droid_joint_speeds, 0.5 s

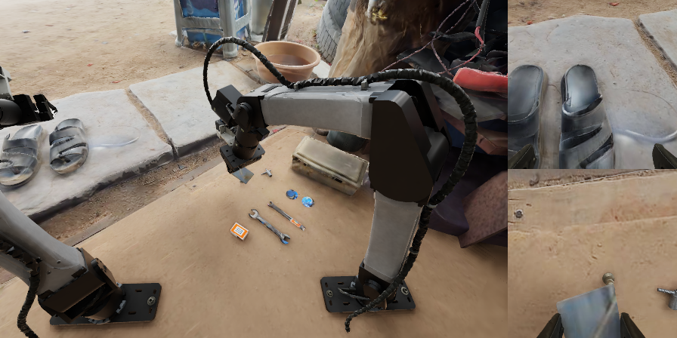R joints 44 111 87 -51 1 10, 310 14 86, 22 18 -96, 56 -83 -2, 45. L joints 41 103 78 -14 21 11, 423 565 173, 78 20 -59, 30 -95 8, 93. Camera -93 8 541, 65 -7 -75, -4 -100 5

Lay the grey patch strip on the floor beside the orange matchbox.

[0.28, 0.11, -0.21, 0.29, 0.08, 0.27, 0.54, 0.00, 0.00, 0.00, 0.00, 0.00, 0.00, 0.00]
